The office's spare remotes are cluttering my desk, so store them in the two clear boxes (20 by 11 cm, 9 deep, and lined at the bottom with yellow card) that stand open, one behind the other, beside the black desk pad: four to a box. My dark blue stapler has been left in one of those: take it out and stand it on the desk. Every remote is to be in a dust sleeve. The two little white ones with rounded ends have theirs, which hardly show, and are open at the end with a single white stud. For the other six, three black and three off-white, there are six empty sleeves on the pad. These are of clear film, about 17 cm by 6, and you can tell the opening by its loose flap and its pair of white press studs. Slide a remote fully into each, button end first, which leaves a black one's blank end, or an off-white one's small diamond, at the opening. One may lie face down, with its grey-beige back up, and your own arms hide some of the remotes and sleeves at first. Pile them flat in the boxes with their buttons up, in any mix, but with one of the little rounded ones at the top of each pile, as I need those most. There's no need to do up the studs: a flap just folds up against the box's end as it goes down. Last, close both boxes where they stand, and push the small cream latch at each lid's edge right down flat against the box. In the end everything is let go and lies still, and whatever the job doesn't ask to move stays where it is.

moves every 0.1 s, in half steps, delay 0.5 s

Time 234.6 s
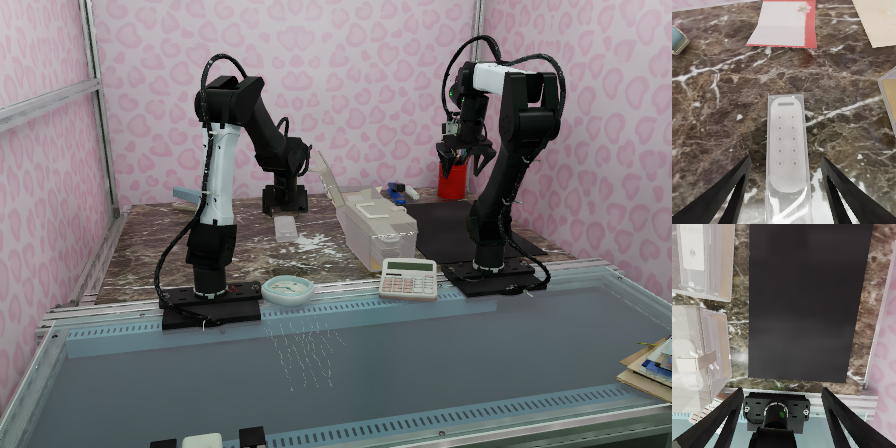C519 R576585585494597522596500529080 L464618613490575565599502513071

L500504497
L500504497
L500504497
L500504497
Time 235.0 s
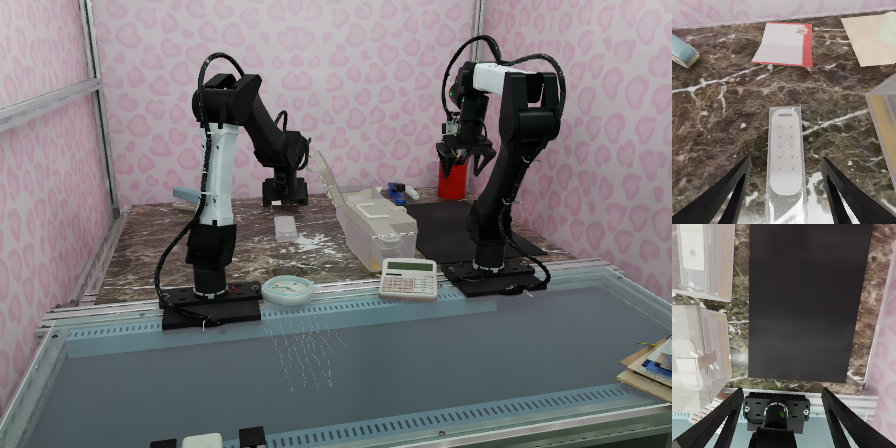C519 R576585585494597522596500529080 L464614614491572568599500513071

L500504497
L500504497
L500504497
L500504497
L501512510501498499500
L502518523506498497500
L501542533504496499500
L498568538
L497574531497496500500
L497562525
L500538523501498499500
L502524520
L503520514
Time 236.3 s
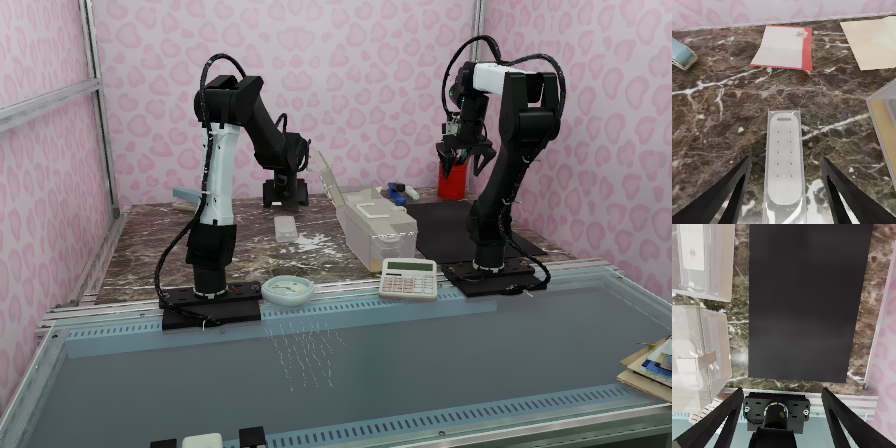C519 R576585585494597522596500529080 L464619617490572569599500514071

L501518510500500500500
L501518507
L503518506
L501518504
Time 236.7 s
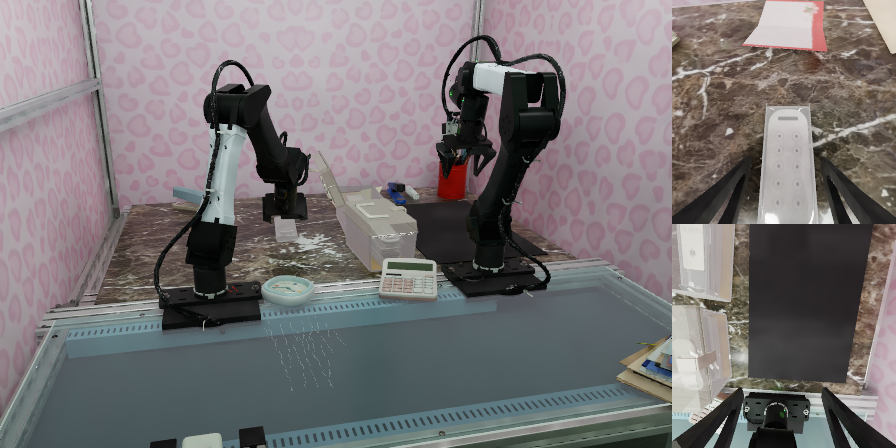C519 R576585585494597522596500529080 L463626619489573568599501515071

L501518504
L501516501
L501508501
hold
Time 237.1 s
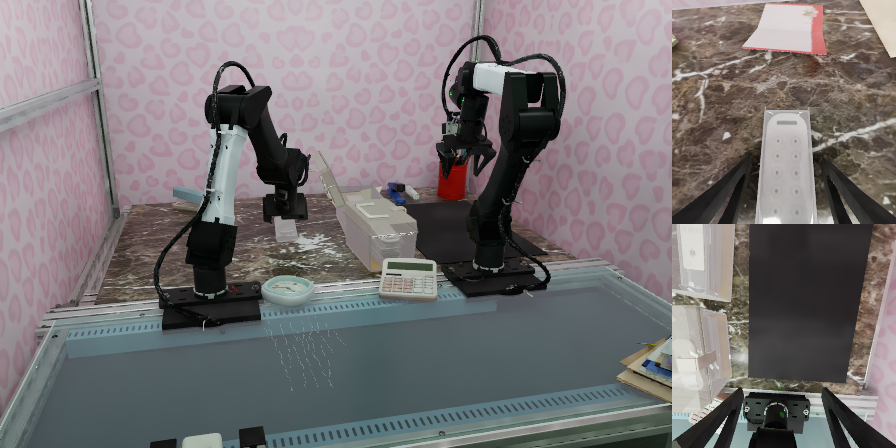C519 R576585585494597522596500529080 L463626620489572568599500515071

hold
hold
hold
hold
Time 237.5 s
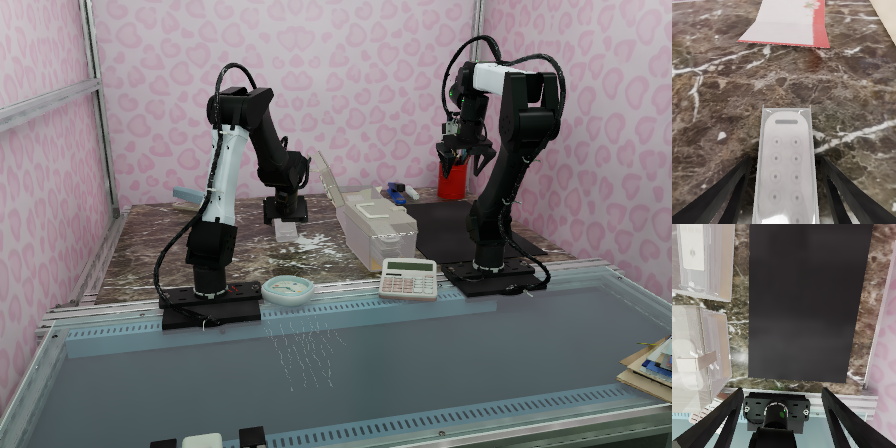C519 R576585585494597522596500529080 L463629620489573567599501515071

hold
L499502499499500499460
L499502499500500500460
L499502499500500500460
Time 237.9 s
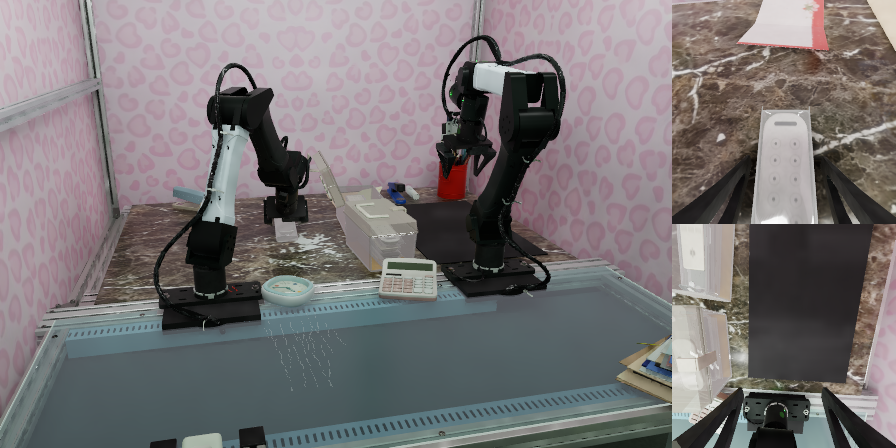C519 R576585585494597522596500529080 L463628621489573568599501515071

L500502497499500499460
L500502497499500499460
L497494491496500501490
L496484484491500503490
L493444481493500504490
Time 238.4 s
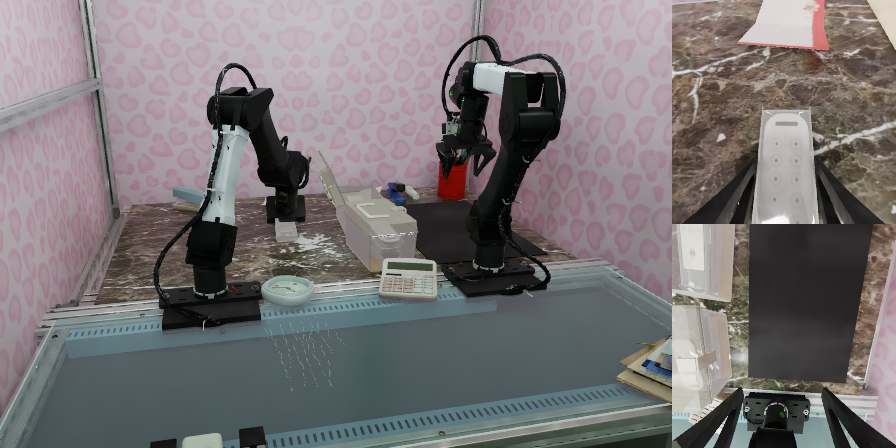C519 R576585585494597522596500529080 L463628621489573568599501515055

L492406477493502504490
L493364476498502504490
L498334480507502502490
L496330479508502503490
L491340470506502506490
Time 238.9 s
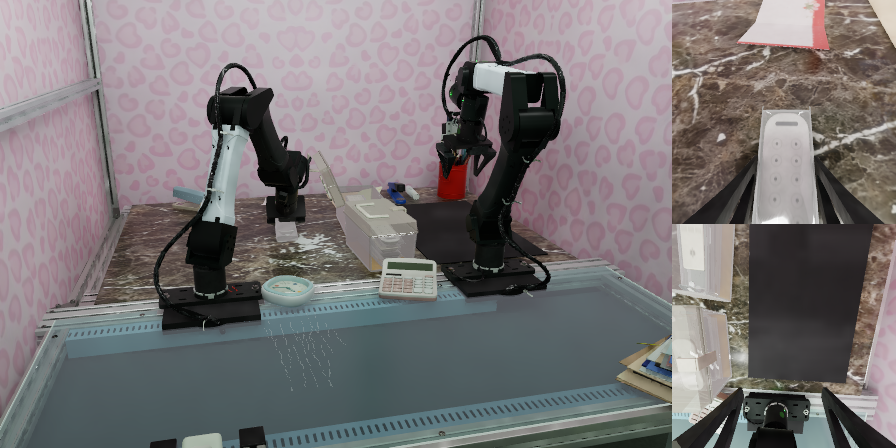C519 R576585585494597522596500529080 L463628620488574566599502515055

L491350470505500509490
L495352472504498510490
L510352482507498510490
L523350489510498510490
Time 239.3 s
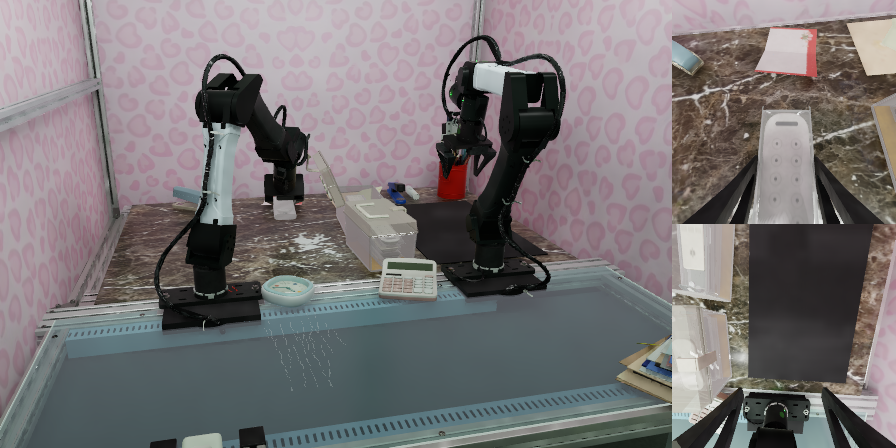C519 R576585585494597522596500529080 L463606619489572569599500515055

L544362502513496507490
L561378514513496505490
L586420529510494504490
L601460536506494503490
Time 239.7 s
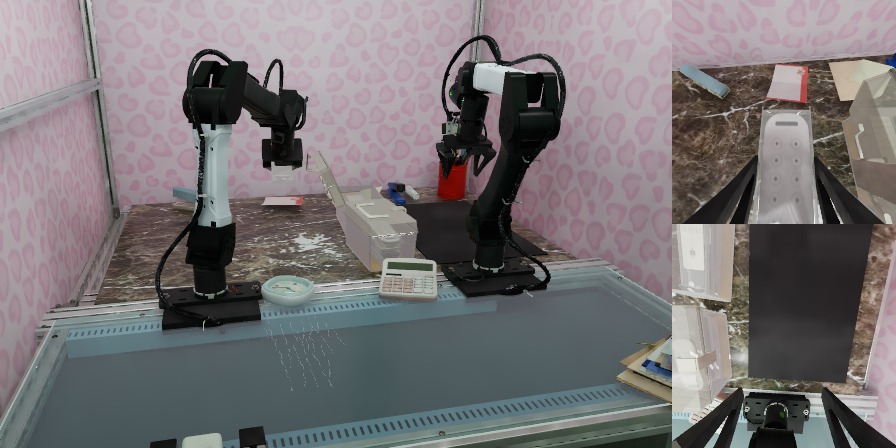C519 R576585585494597522596500529080 L463583619488568573599501515055

L612500536503494503490
L615518534504494502490
L608540526506494500490
L603552523506492497490
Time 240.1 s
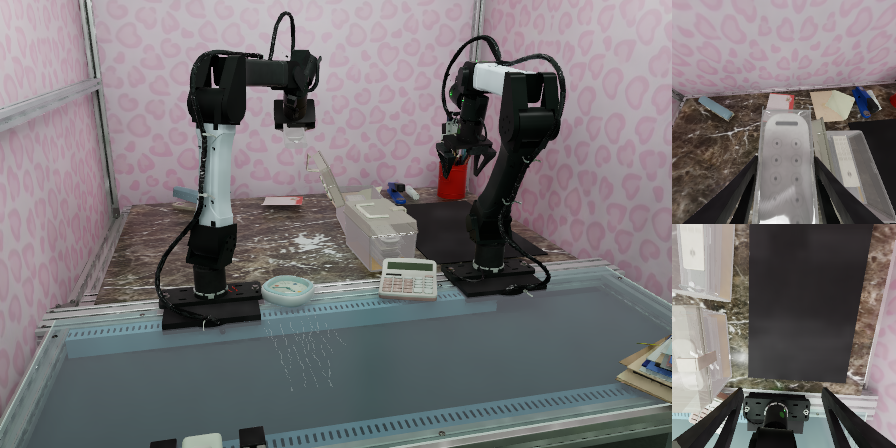C519 R576585585494597522596500529080 L475559625490558581599499513055

L589572520506492497490
L583578523506490494490
L563592517504490496490
L552596517504490496490
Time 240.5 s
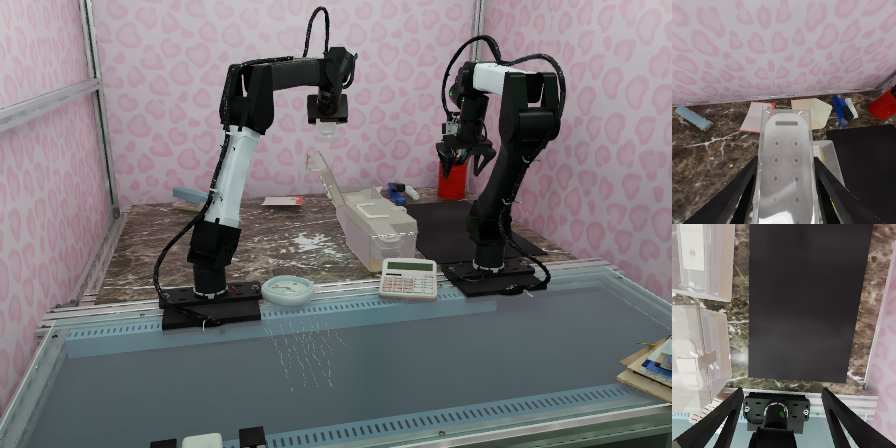C519 R576585585494597522596500529080 L497562633491557582599499512055

L530584508501492499490
L513578499498492504490
L502552493498494504490
L499526493501494504490
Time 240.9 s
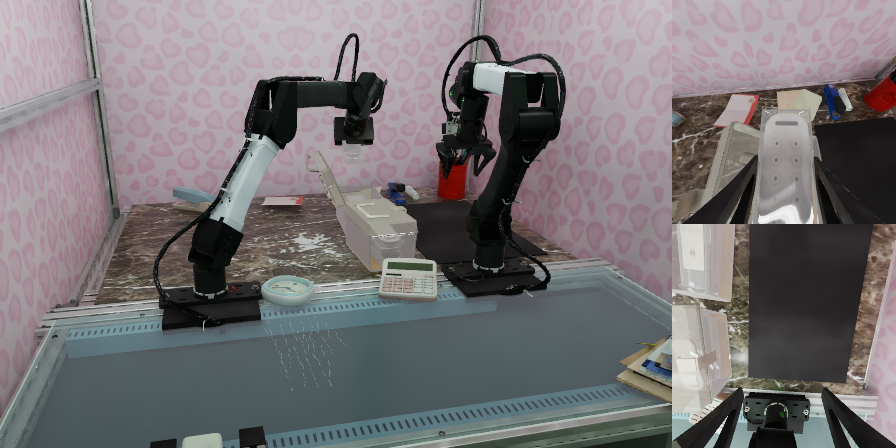C519 R576585585494597522596500529080 L511580635490559580599500512055

L499506493
L500498494
L502500493
L500502492
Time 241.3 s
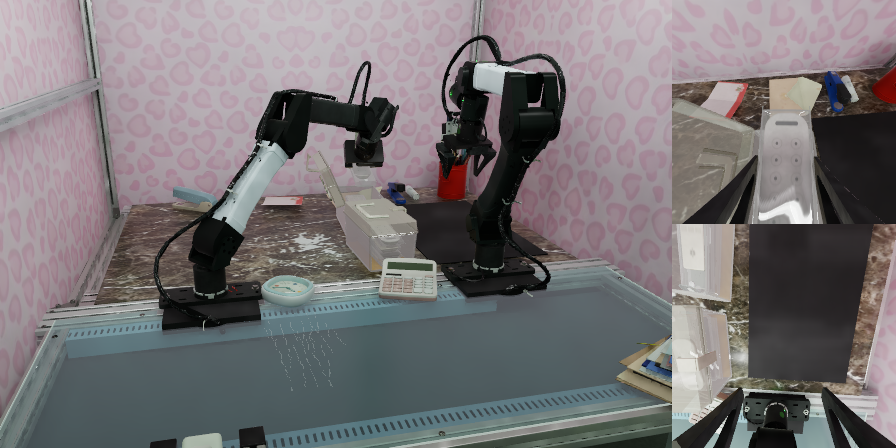C519 R576585585494597522596500529080 L515593637488561578599501514055

L502502493
L499504496
L496502498
L494504500
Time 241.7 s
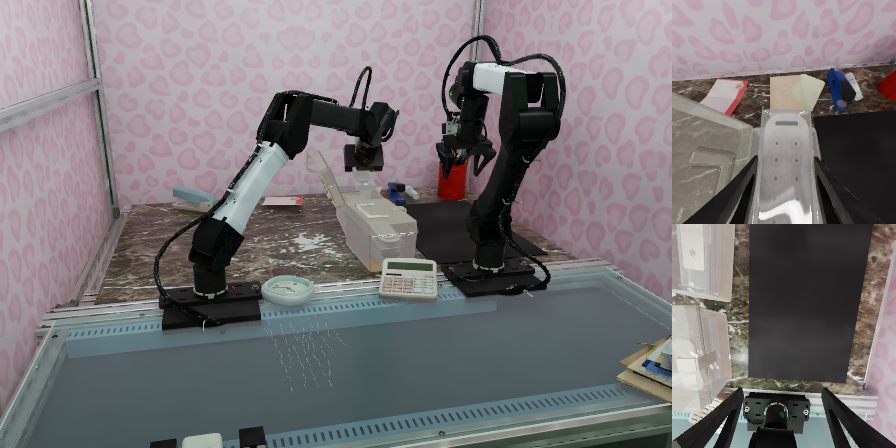C519 R576585585494597522596500529080 L515594637488560579599501515055

L496504498
hold
hold
L499496501
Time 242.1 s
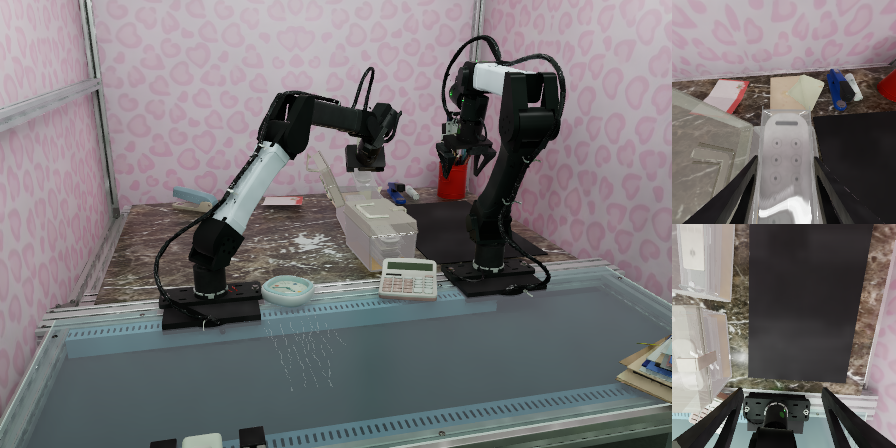C519 R576585585494597522596500529080 L516593636486559579599501516055

L499496501
L500498503501500499490
L501500504503500497490
L503512503
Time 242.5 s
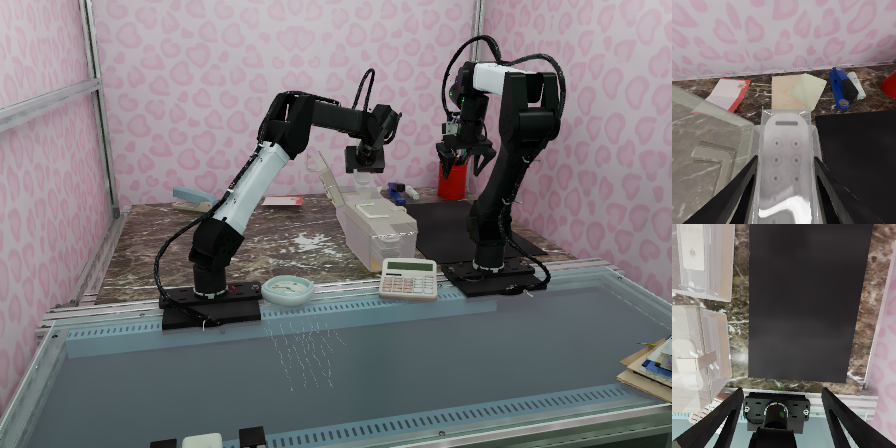C519 R576585585494597522596500529080 L515594636486560579599502516055

L504522502504500496490
L506530500
L504532502504500496490
L506530497503500494490
L506534494
L505536485494500497490
L506536477490502498490
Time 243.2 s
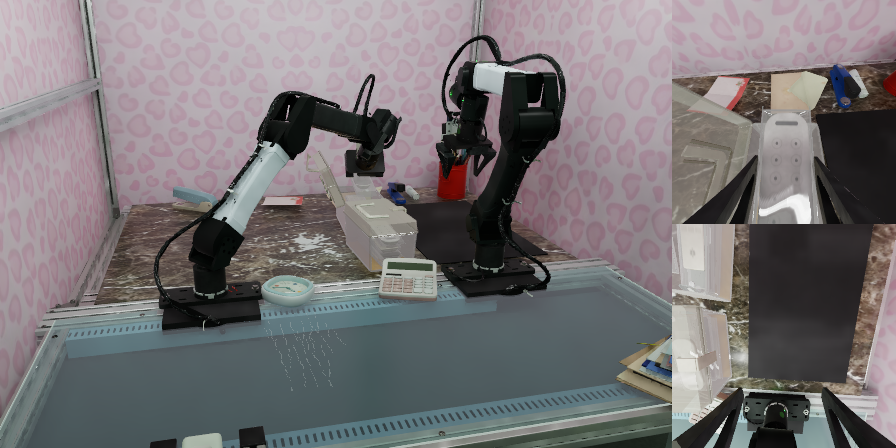C519 R576585585494597522596500529080 L515600635486560579599503516055

L505538479477502497490
L500558477465504498490
L503550492468502495490
L507538507475502494490
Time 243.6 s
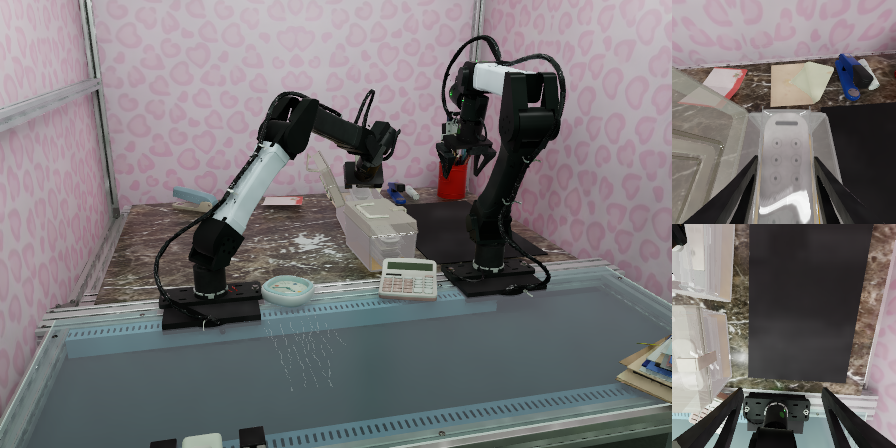C519 R576585585494597522596500529080 L514607634485561578599503517055

L503522506483502494490
L501512501489502497490
L500510494490502498514
L503508494492502500508
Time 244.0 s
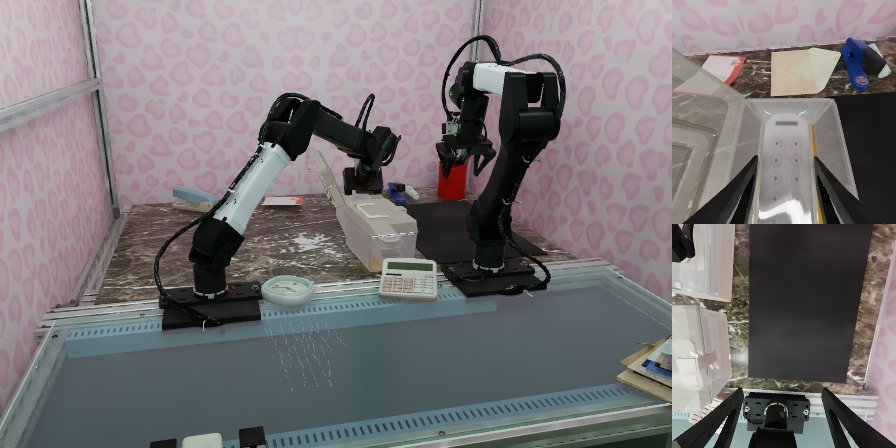C519 R576585585494597522596500529080 L515612632486567573599503517055

L506506497493502498507
L506508497493504498500
L504512496493504498500
L502512496494502500500
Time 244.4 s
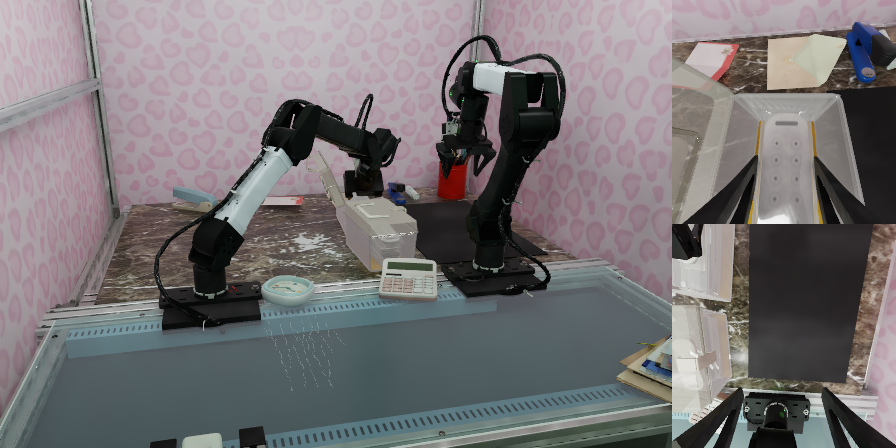C519 R576585585494597522596500529080 L515613633486570570598502517055

L500508497
L499502496
L497496494496500501500
L495482491494500503500
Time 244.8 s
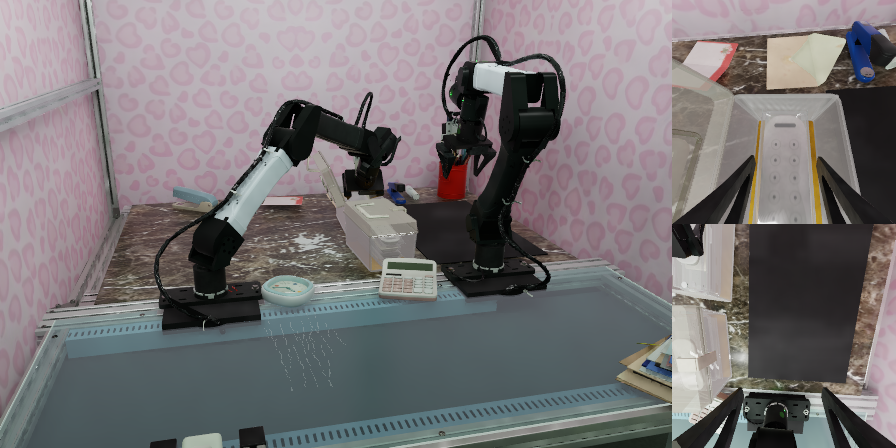C519 R576585585494597522596500529080 L515613633488571569599501516062

L493466493496500504500
L493440493496500504500
L492422491497502506500
L486390494500508503460
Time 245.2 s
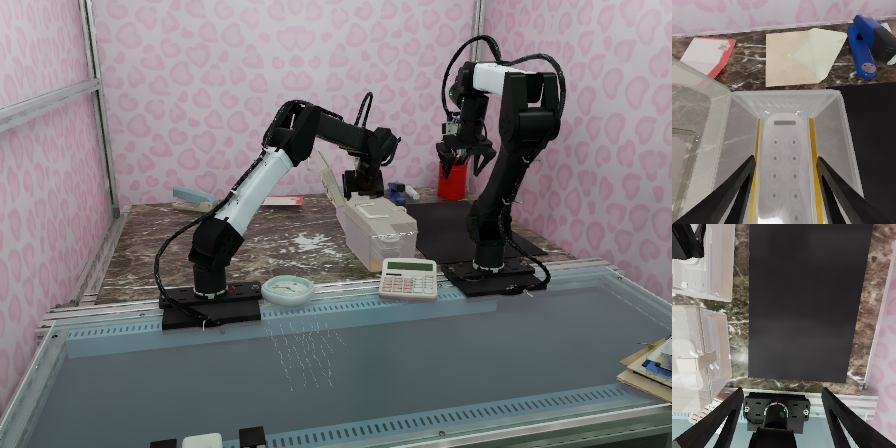C519 R576585585494597522596500529080 L515614633488573567599502516062

L482370493501514501460
L458352491500524500460
L438324493503532494476
L408318491503544492490
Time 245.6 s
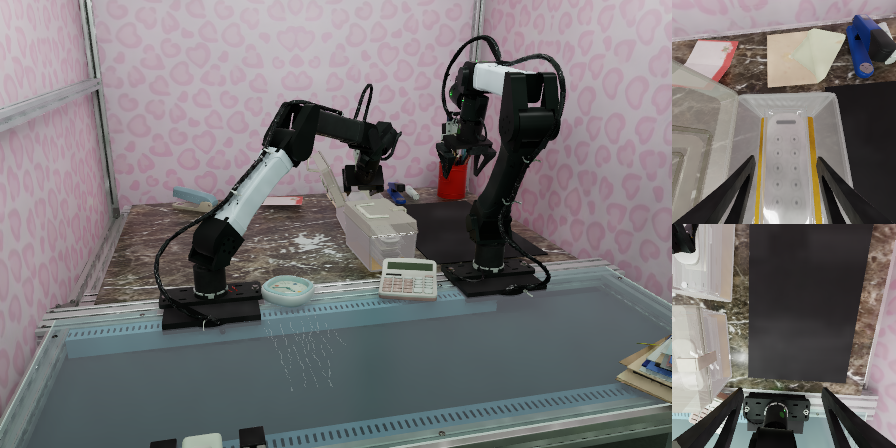C519 R576585585494597522596500529080 L515606632488574566599503516062

L391320488506556489500
L379364475507572490500
L381408465511586492500
L396458450524600491500
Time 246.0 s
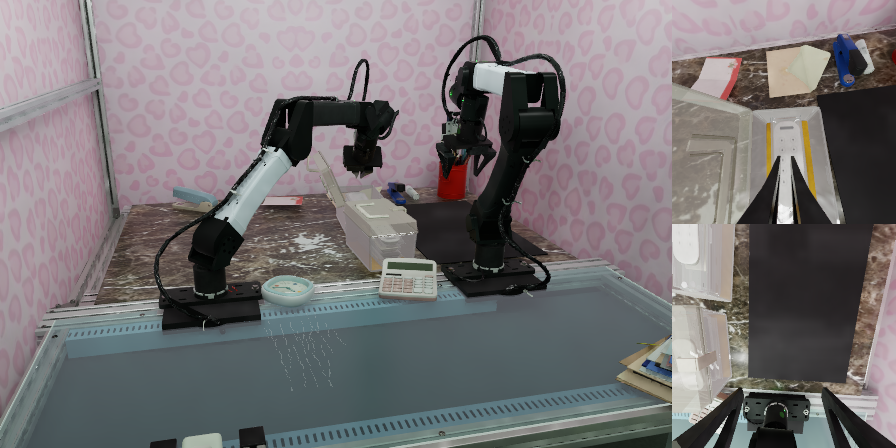C519 R576585585494597522596500529080 L512593632493576564600503507000

L418478440539610485500
L453502428557612481500
L485504429573610477500
L539526440571592479500
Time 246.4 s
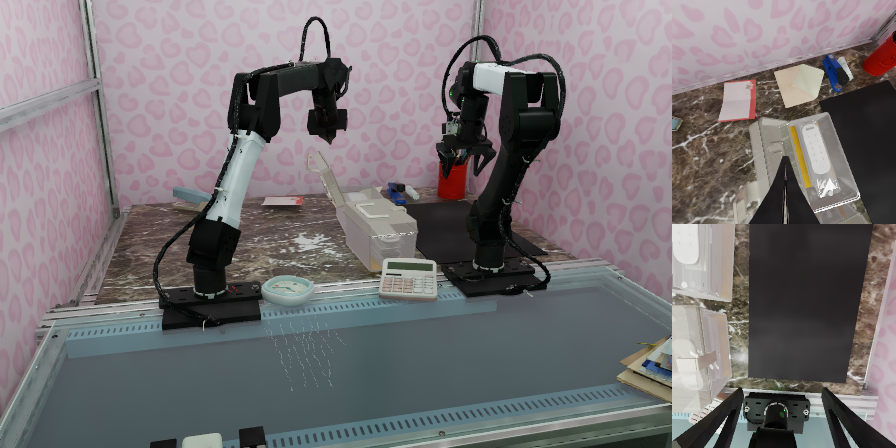C519 R576585585494597522596500529080 L488572630513578562599496483000

L583538456564576480500
L598524475548556484500
L589506486534540489500
L566490500526526492500
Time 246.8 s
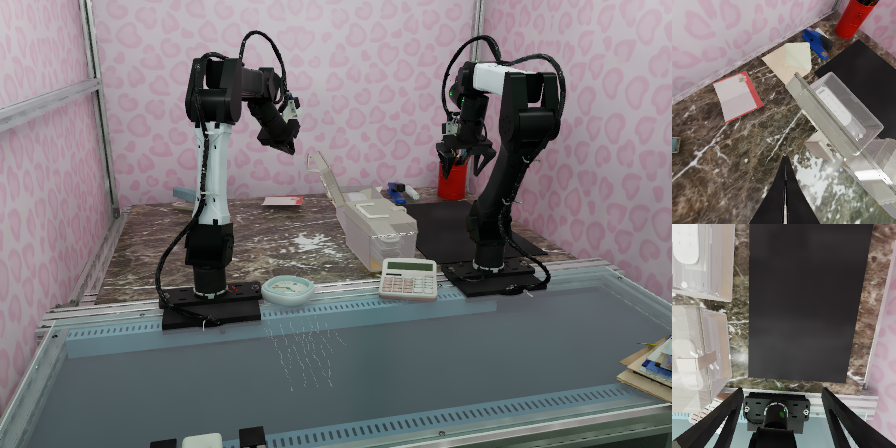C519 R576585585494597522596500529080 L468583618544572553583490445000

L547496497517516495500
L528498495513510496500
L517496495510508496500
L513494496510506496500
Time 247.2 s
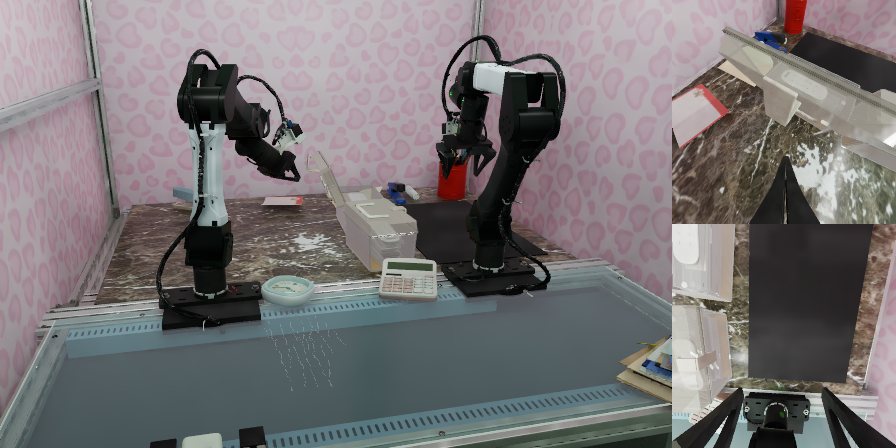C519 R576585585494597522596500529080 L478594611564560547563493422000

L510494496509506497500
L511494495507506496500
L510494493507506496500
L510494493507506496500
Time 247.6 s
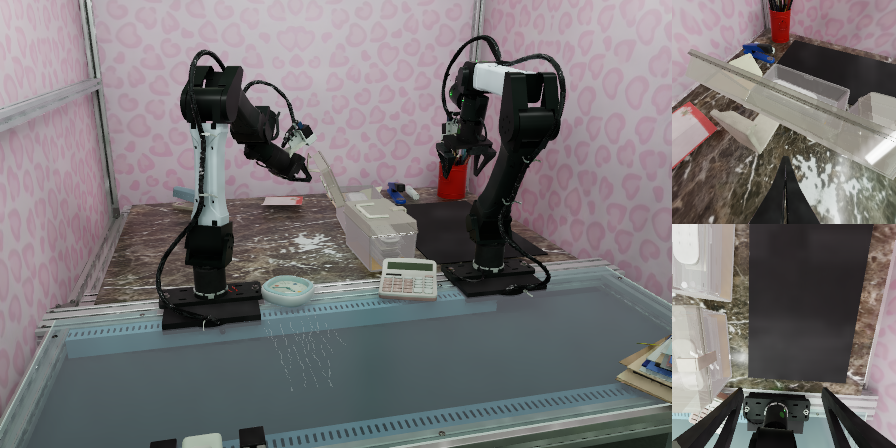C519 R576585585494597522596500529080 L483594611567558546559496420000

L507492496506506497500
L507488499506504497500
L503488500
L501492501
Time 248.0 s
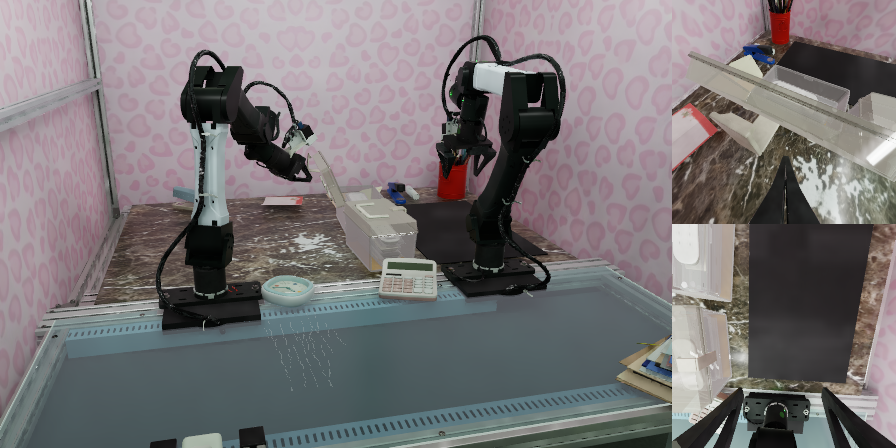C519 R576585585494597522596500529080 L483595611568557547559496419000

L500494500
L499496499
L499496499
L499496499
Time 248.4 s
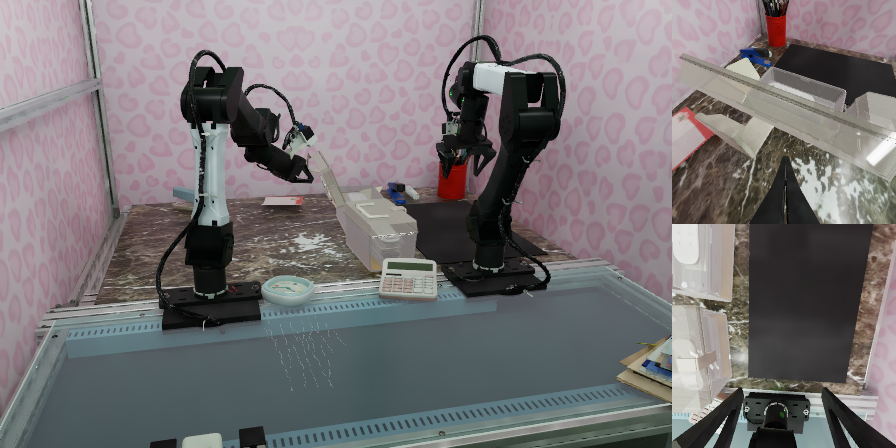C519 R576585585494597522596500529080 L484595611569555546557497418000

L499496499
L499496499
hold
hold
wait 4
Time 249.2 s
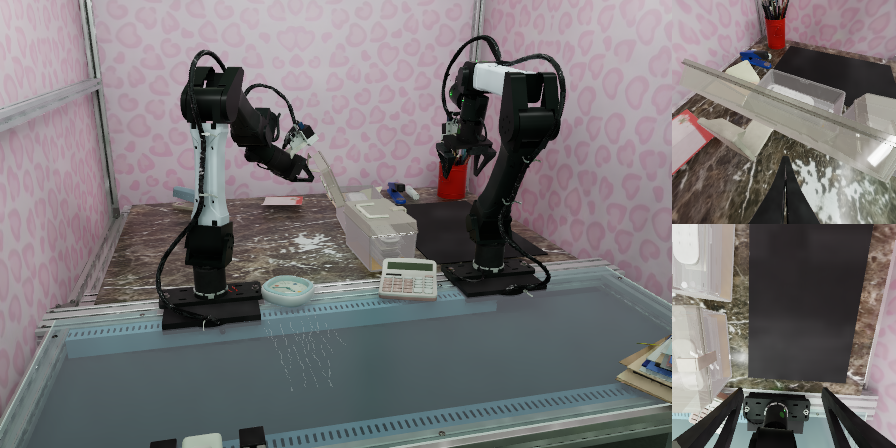C519 R576585585494597522596500529080 L484594611570555546557497418000

L507502502497498503500
L514500503494494503500
L530496502490494507500
L541490505484492512500
L551474515486492517500
L555466525488492520500
L559484527485492519500
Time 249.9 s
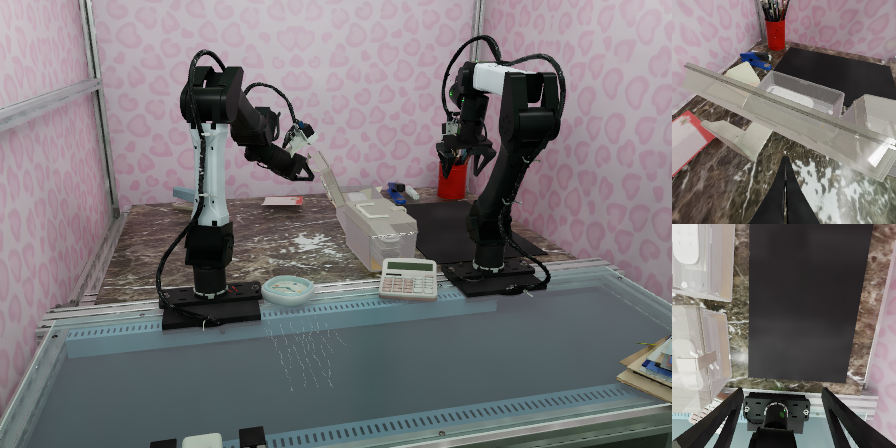C519 R576585585494597522596500529080 L485594610570555546556497417000

L559506524481490521500
L559526527480490522500
L562534532481490524500
L558540547485492519500
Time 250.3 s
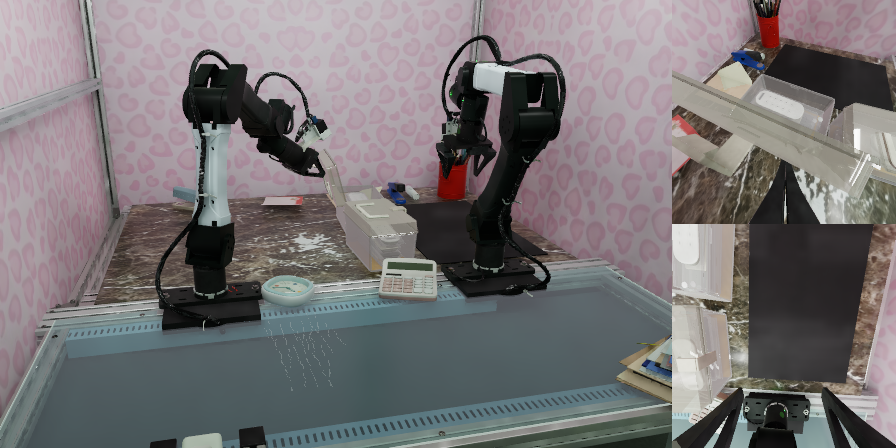C519 R576585585494597522596500529080 L494587610567560544555498417000

L555546555488492517500
L545556559490492513500
L538560560493492510500
L533556552493492507500
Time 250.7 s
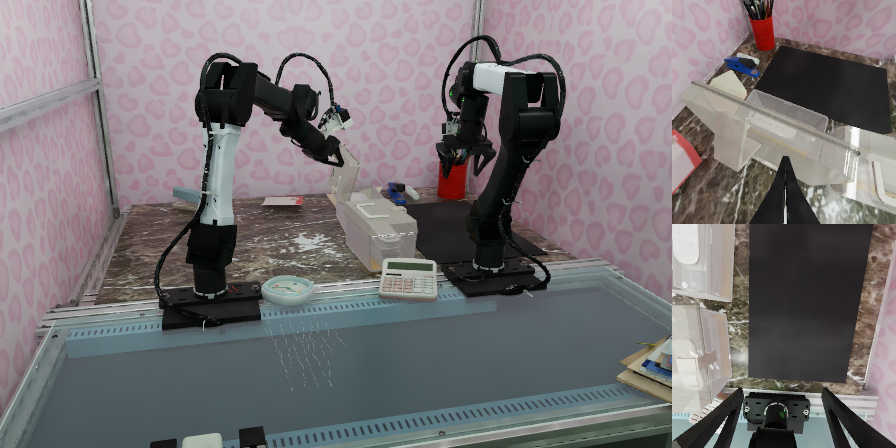C519 R576585585494597522596500529080 L507585613563567540555499416000

L532546547493492507500
L540530539497492506500
L547520532498492504500
L543524522500494503500
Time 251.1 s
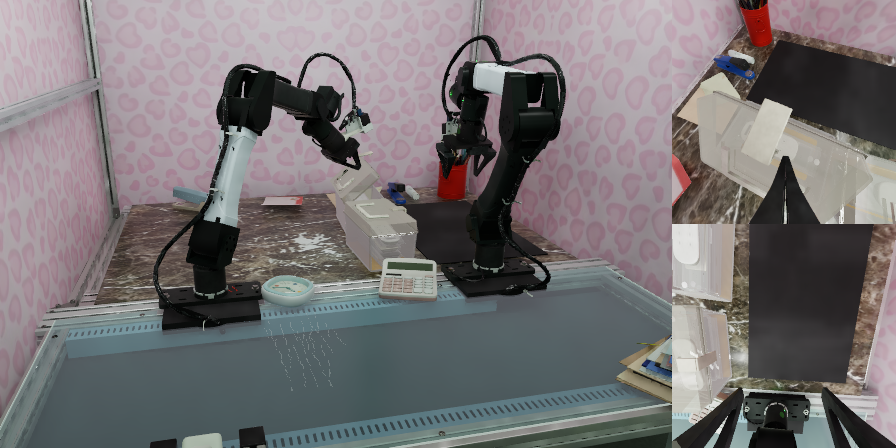C519 R576585585494597522596500529080 L517590621560571537554498416000

L538530519500494503500
L524542519498494504500
L518544524500492503500
L514544526501494501500
